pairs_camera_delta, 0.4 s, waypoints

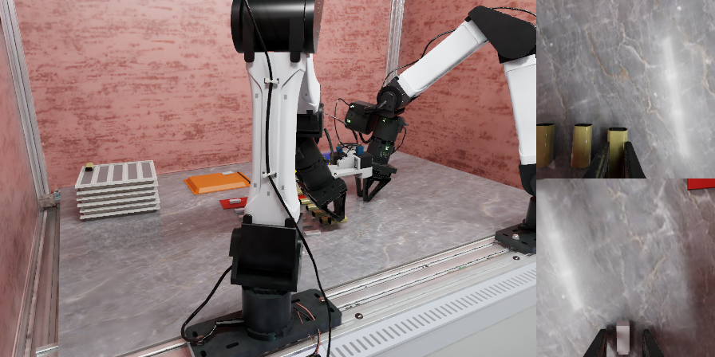R 238 39 948, -25 93 26, -22 -31 92, 31. L 142 74 789, 47 76 45, 31 33 -89, 15. Camera 360, 0 -95 -32

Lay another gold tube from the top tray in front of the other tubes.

R: position x=+0 y=+0 z=+0 | L: position x=+1 y=+12 z=+1 rotation rx=-2.2 ry=+0.1 rz=+0.1 grip=-6
